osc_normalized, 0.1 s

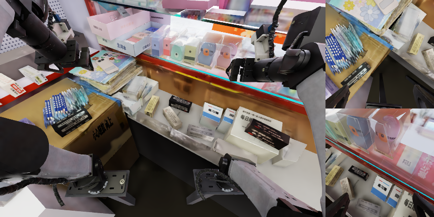R 272 -274 375, 82 0 -57, 0 -100 0, 93. L 274 279 381, 46 2 -89, 9 -100 2, 93. Camera -104 5 624, 65 -2 -76, -2 -100 1

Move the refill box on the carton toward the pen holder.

[0.000, 0.000, 0.000, 0.000, 0.000, 0.000, -1.00, -0.007, 0.035, -0.055, -0.053, 0.031, 0.189, -1.00]
